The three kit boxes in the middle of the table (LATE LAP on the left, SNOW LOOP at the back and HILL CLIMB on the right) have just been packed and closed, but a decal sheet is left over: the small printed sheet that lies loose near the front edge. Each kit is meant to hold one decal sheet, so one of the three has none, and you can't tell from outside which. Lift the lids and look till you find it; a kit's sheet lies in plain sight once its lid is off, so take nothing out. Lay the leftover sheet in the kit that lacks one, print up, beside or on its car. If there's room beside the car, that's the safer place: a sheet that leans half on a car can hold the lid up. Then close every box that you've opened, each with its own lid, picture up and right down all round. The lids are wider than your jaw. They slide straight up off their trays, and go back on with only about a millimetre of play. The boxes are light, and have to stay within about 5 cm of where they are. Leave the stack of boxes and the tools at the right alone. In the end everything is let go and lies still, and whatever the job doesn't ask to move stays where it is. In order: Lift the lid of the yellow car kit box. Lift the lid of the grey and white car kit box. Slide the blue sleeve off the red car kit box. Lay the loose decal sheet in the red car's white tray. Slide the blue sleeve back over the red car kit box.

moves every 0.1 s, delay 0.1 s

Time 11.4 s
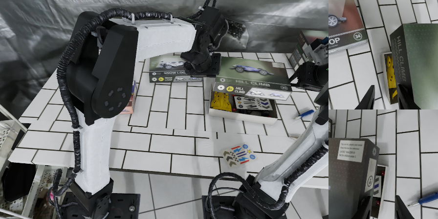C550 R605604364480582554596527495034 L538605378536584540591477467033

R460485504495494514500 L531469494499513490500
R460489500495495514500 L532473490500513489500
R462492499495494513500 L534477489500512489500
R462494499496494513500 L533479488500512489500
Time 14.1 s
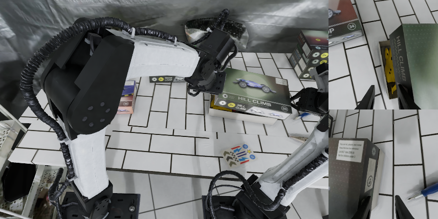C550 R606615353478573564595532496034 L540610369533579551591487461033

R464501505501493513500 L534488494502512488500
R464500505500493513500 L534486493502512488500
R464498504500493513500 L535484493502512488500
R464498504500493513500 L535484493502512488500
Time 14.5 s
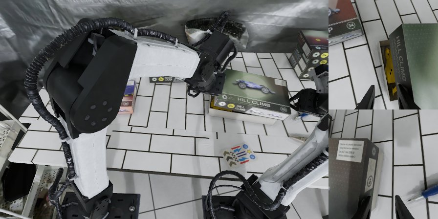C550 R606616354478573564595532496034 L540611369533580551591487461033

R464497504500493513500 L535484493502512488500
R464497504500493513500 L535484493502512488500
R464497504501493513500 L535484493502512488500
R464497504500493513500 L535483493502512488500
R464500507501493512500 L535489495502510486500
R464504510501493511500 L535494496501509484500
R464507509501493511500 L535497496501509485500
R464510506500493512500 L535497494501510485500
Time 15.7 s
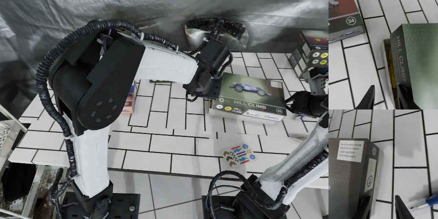C550 R605620356478573565595531498034 L539617371533579552592487463033

R461504510500493512500 L533487498502514487500
R461504509500494512500 L533487498502514488500
R465500512500494511500 L533485498501514488500
R468495514500494509500 L534482497500514488500
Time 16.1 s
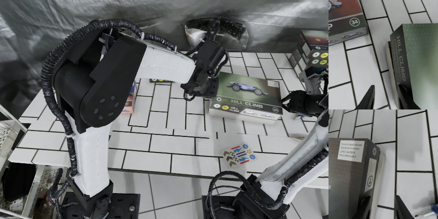C550 R604621358477573565595531498034 L537618373533579552592487463033

R466497511496493510500 L534484497497512487500
R464498508493493510500 L535485497495511485500
R464499507491493510500 L537486497494511484500
R464499504490494510500 L537487496493512484500
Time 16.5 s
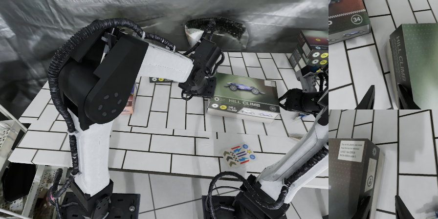C550 R603622360478575562595530498034 L536621374533580549592484464033

R464501503489494510500 L538487496493512484500
R464502501489494510500 L538486495493512484500
R464507500491494510500 L539489494495512484500
R464511498492494511500 L539490493497511484500
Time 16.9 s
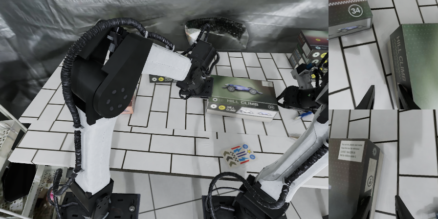C550 R602623361480580556596527496034 L536625375536583543591479466033

R465510498494494511500 L539487493499511485500
R465511498495494512500 L540486493501511485500
R464510499497494512500 L539485494502511485500
R464509499497494512500 L539484495502511485500
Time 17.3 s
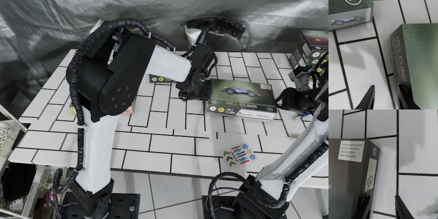C550 R602626361480582554596527495034 L536628375536584540591477466033

R464510499497494512500 L539486494502511485500
R464511499497494512500 L539486494502511485500
R463512499497494512500 L538487494502511485500
R463512499497494512500 L538487494502511485500
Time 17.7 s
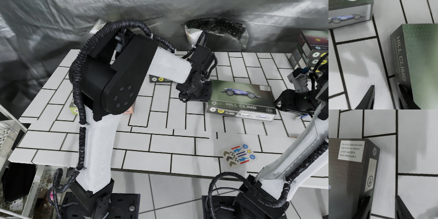C550 R602628361480582553596527495034 L536630375536584540591477466033

R463511499498494512500 L538487494502511485500
R463509499498494512500 L539484494503511485500
R463507499497494512500 L538484494502511485500
R463506499497494512500 L538484493502511485500
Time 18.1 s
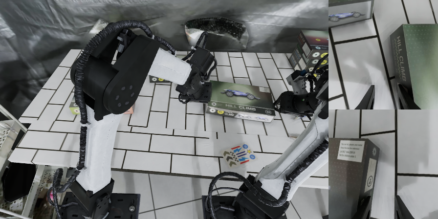C550 R603630361481582554596526494034 L536631375536584541591477466033

R462506499497493512500 L538484493502511485500
R462506498497493513500 L538484493502511485500
R462506498497493513500 L537484492501511486500
R462506498497493513500 L537484492501511486500
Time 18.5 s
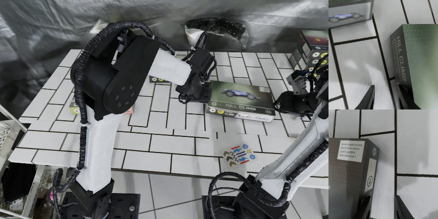C550 R603630361481582554596526494034 L536631376537583541591476466033

R462506498497493513500 L537484492501511486500
R473506498498495509473 L526484494501508489473
R485506498498497506473 L515484497501505493473
R501505498499499501487 L499486500501501499487
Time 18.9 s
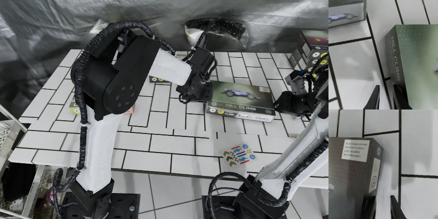C550 R600630361478582554596529496012 L539631375541582540589473464011

R520502498500502496500 L481489505500496505500
R519495499500502496500 L479483505500496504500
R519486500501501496500 L480476505501497504500
R515472502501499495500 L484463507502497502500
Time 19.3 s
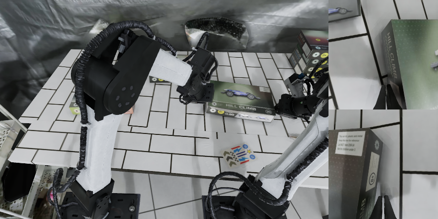C550 R601632360477582553595531494004 L538631374540583538589473464003

R511461503502497495500 L488450507504497501500
R503444507502496496500 L483436515506496501500
R496428510503495496500 L475426523507495500500
R486433520504495495500 L465437530507494501500
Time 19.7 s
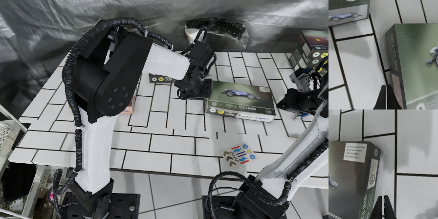C550 R604625361477582552595531495004 L535624374539584537590473466003

R474447526505495496500 L458453530506495502500
R464465529503495498500 L456469526505496503500
R474478519 L469477516504499503500
R480479522502499498500 L473476517505500501500
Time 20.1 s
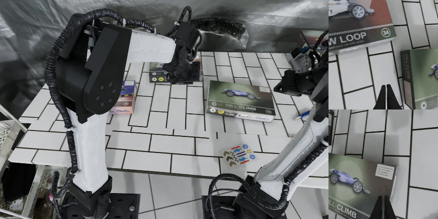C550 R596614369474581553596529502004 L524616384535583543593475473003

R482479528503500496500 L473475519505501500500
R478480535504500495500 L468475523505500500500
R483482531504500494500 L472475520505500500500
R486485533505501494500 L474475521506501500500
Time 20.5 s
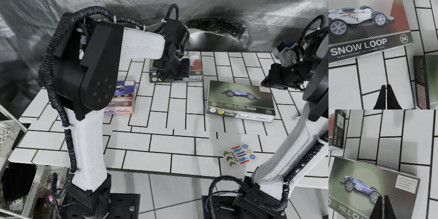C550 R586612375470580552595532506004 L515616389533583545594476476003

R488487536505501494500 L475477521506502500500
R484487542506501493500 L471477525506501500500
R487489536505500494500 L474479523505501500500
R487489536505501494500 L474482523505500501500
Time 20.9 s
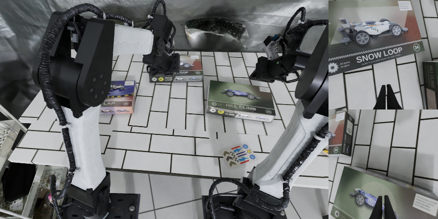C550 R578611383469580552595531509004 L507614394533582548594476477003

R488488538506502494500 L474487522503501501500
R483488544507501494500 L470490524503501501500
R486488537506501494500 L474492520
R485488538506501494500 L473492520502501502500
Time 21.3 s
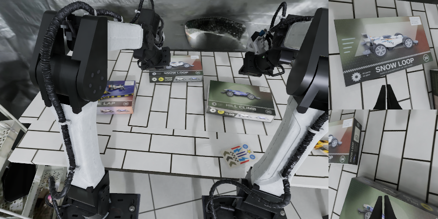C550 R570612391468579551594531511004 L499612401532580551595476479003

R486487539506502494500 L474491521502501501500
R482487545507501494500 L470490525
R485488537507501494500 L473491519502500501500
R484490537507501495500 L472495518
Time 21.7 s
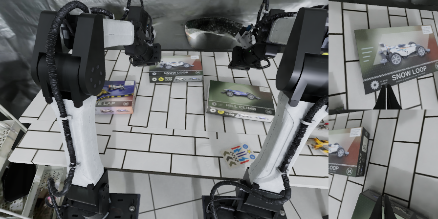C550 R563612399467579551594531514004 L491612408531579553595476481003

R484491538507501495500 L474498518502501502500
R480492546508501495500 L471500523
R483491538507501495500 L475498519502501501500
R486501532507502495500 L480506516
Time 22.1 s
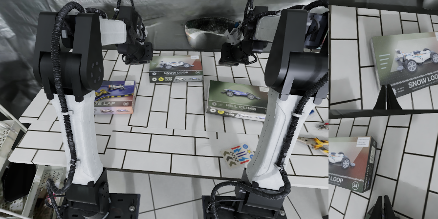C550 R555613407466579551594530516004 L483614413529579554596477482003

R490510528507502495500 L488514512502501501500
R491516529507503495500 L492520513503502501500
R492515526507502495500 L492518513504501501500
R495513522507502495500 L493517509503501501500
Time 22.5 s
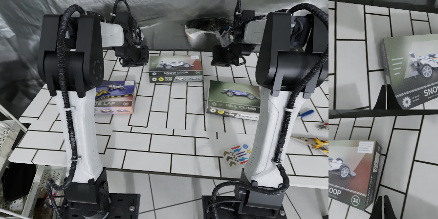C550 R550619412465579551594530517004 L480620416529579553596477483003

R499510518507503495500 L494515506503501501500
R502511515506503495500 L496513505503501501500
R501513512505503496500 L496513505503501501500
R500512511504502496500 L496511505
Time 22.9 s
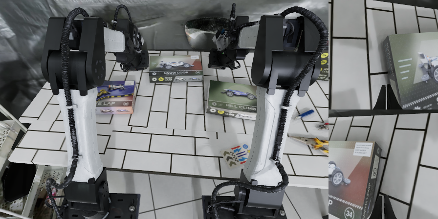C550 R549624414466578553594529518004 L479625416529579554596477483003

R500507510504502496500 L496508505
R500505511505502496500 L497506504
R501505510505502496500 L497506503
R501507510504502496500 L497508502
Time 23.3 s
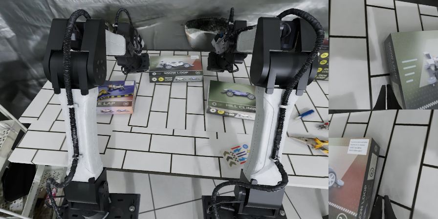C550 R548627414466577553594529518004 L479628417529578555596477483003

R500508510504502496500 L497510502
R500506510504502496500 L497508502
R500503509504502495500 L497505502
R501500509504502495500 L497502502
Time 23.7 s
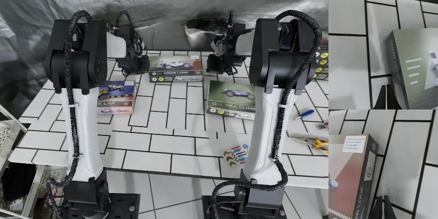C550 R548629414466577554594529518004 L479630417529578555596477483003

R502499509504502495500 L497501502
R502499509504502496500 L497501502
R502499508504502496500 L497502501
R502499508504502496500 L497501501
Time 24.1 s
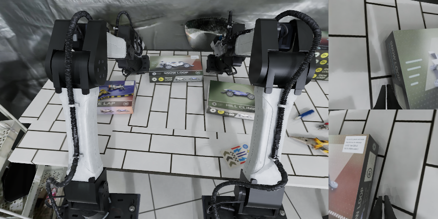C550 R548629415466577554594529518004 L479630417529578556596477482003

R502499508503502496500 L497500501
R502498509503502496500 L498499501
R502498509504502496500 L497499501
R502498509504502496500 L497499501
R502498509504502496500 L497500501
R502498509503502496500 L498499501
R502498509503502496500 L497499501
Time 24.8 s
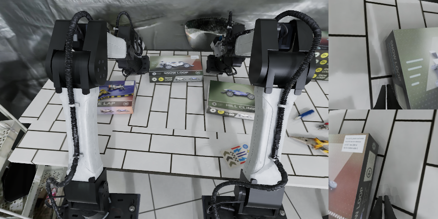C550 R548630415466577554594528518004 L479630417529578556596477482003

R501498508503502496500 L497500501
R501498508503501497500 L497500501
R501497508503501497500 L497499501
R501497507503501497500 L497500501
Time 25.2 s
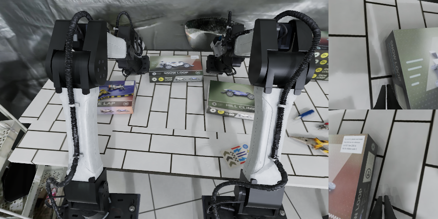C550 R548630415467577554595528518004 L479630417529578556596477482003

R501497507503501497500 L498500501
R501497507503501497500 L498500501
R501497507503501497500 L497499501
R501497507503501497500 L497499501
R501497506503501498500 L497499501
R501498505 L498500501
R502499504 L497499501
